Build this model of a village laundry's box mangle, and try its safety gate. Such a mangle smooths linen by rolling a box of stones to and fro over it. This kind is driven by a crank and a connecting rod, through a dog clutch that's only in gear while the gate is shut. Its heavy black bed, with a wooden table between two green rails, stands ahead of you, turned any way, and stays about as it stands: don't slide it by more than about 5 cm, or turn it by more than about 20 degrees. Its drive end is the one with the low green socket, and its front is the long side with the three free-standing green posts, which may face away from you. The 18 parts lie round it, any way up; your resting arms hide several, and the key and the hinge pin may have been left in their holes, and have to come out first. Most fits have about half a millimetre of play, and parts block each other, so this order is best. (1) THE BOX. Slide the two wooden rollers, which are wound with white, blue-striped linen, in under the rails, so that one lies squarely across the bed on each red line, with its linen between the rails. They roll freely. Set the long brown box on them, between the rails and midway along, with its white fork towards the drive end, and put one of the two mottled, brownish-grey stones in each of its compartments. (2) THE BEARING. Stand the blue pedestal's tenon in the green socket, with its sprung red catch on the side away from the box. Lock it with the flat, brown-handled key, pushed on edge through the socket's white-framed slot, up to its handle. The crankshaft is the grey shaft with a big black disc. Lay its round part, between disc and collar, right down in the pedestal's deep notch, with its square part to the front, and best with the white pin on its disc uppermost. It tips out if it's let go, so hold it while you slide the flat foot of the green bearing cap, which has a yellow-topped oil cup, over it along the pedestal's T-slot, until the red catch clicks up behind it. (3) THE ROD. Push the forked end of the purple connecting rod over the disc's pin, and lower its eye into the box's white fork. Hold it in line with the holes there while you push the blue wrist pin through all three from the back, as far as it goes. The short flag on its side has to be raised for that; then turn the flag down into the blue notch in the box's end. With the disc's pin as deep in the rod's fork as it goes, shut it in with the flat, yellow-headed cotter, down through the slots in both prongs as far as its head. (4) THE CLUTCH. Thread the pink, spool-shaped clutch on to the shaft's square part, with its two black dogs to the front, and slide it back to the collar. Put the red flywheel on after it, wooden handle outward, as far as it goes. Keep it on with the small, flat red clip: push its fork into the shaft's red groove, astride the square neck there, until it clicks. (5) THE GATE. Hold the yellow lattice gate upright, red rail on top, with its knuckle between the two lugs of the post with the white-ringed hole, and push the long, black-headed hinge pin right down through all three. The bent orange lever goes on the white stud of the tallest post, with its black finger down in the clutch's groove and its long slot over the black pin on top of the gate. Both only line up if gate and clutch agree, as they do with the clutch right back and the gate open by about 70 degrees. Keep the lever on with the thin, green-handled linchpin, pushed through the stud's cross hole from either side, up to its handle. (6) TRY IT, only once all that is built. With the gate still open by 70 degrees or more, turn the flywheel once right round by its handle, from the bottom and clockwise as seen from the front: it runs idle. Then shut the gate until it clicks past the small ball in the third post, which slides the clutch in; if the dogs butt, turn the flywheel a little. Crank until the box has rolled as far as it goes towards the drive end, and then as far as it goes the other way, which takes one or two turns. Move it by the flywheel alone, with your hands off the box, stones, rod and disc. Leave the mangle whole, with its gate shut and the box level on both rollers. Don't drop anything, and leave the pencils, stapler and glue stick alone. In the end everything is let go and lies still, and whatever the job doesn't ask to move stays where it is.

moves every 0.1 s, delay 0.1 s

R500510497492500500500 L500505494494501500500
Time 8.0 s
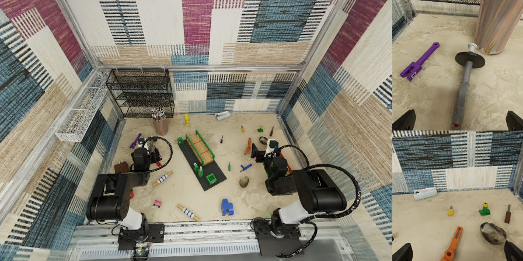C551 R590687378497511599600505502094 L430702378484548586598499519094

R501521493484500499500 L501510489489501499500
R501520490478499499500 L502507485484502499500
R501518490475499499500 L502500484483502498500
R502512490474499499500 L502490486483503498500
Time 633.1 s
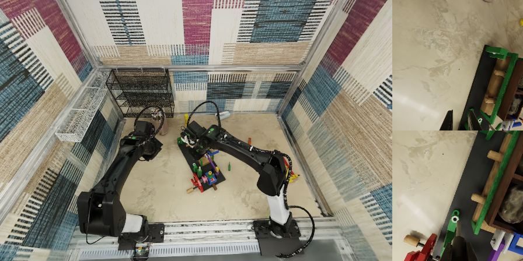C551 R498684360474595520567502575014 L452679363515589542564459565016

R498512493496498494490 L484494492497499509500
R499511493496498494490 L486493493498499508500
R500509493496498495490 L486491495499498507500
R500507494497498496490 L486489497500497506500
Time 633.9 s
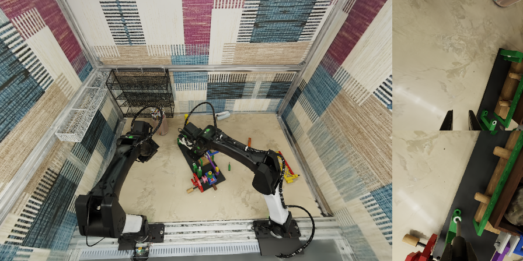C551 R497686359478596517565501576014 L446678359507592538567467567016

R502505496498499498490 L494493500500498503500
R501503498 L495493501501498502500
L495493501501498502500
L496495501
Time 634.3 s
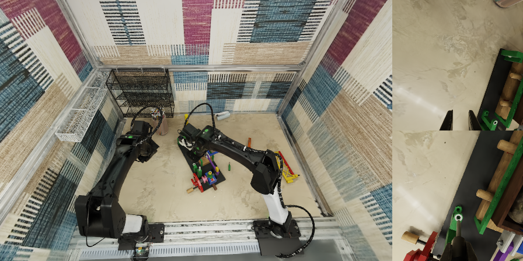C551 R497687358480597516565501576014 L446678359506592538567468567016

L497496501
L498498500
hold
hold
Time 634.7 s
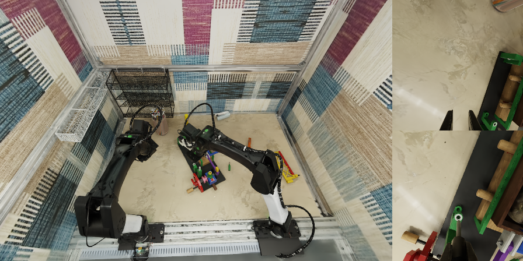C551 R497687358480597516565501576014 L445677359504592539567469568016

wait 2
R499501500
R498503501
R499504501
R499506500
R499506500
R499505500
R498501501
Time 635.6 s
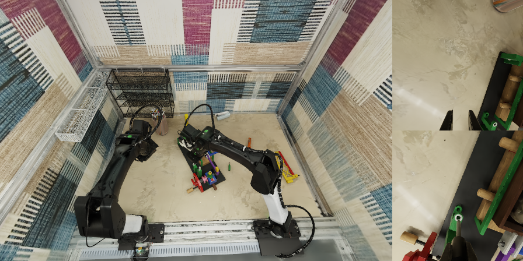C551 R498688358481597515565501576014 L445677359504592539567469568016

R498501501
hold
hold
hold
hold
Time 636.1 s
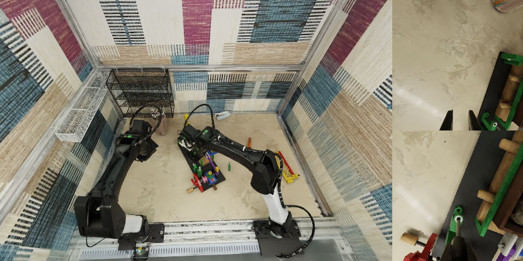C551 R497689358480597516565501576014 L445677359504592539567469568016

hold
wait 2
R499502501
R499505501
R499507501
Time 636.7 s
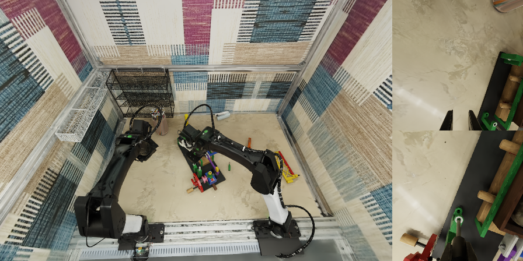C551 R497689358480597516565501576014 L445677359504592539567469568016

R501508500
R501506500
R500503500
hold
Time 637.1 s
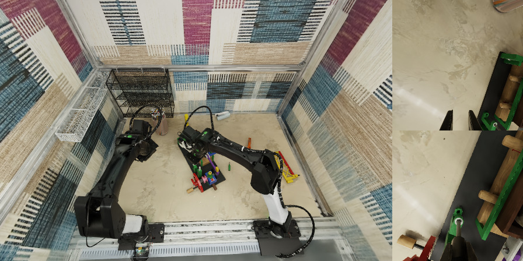C551 R497691358481597516565501576014 L445677359504592539567469568016

hold
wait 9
R500501500
R500503500
R500503500
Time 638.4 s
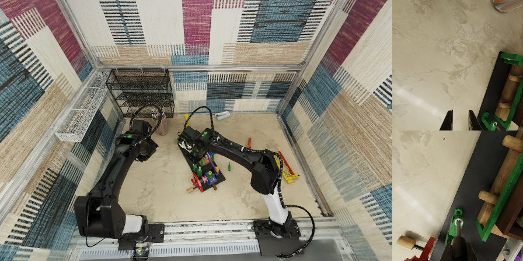C551 R497692358481597516565501576014 L445677359504592539567468568016

hold
R500498500
R500497500
R500497500
